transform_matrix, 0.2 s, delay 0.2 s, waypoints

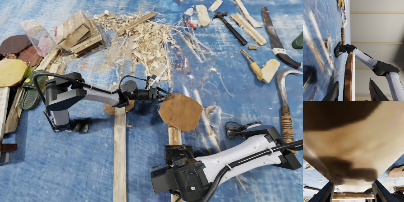R -89 -90 143, 39 2 -92, -3 100 0, 58. L 143 -55 148, -2 -100 -1, 1 -1 100, 46. Camera -82 -3 712, 33 5 -94, 4 -100 -3
right matrix: -0.922 -0.034 0.387 -0.089 -0.030 0.999 0.016 -0.090 -0.387 0.003 -0.922 0.143; gripper: 0.058
left matrix: 1.000 0.006 -0.025 0.143 -0.025 -0.006 -1.000 -0.055 -0.006 1.000 -0.006 0.148; gripper: 0.046

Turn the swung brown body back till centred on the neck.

right matrix: -0.921 -0.039 0.387 -0.090 -0.034 0.999 0.021 -0.090 -0.388 0.006 -0.922 0.143; gripper: 0.017
left matrix: 1.000 0.006 -0.026 0.143 -0.026 -0.007 -1.000 -0.055 -0.007 1.000 -0.007 0.148; gripper: 0.047
